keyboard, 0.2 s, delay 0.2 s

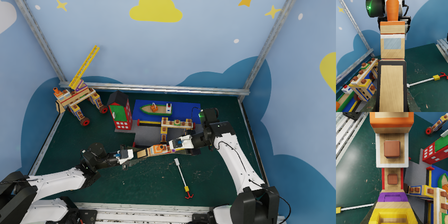R 61 690 361, -73 68 7, -22 -34 92, 31. L -80 703 335, 97 4 23, 20 34 -92, 31. Camera 901, 3 78 62, 100 -3 0

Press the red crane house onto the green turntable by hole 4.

R> a1 s1 x31 L> f1 w2 e1 l2 x31
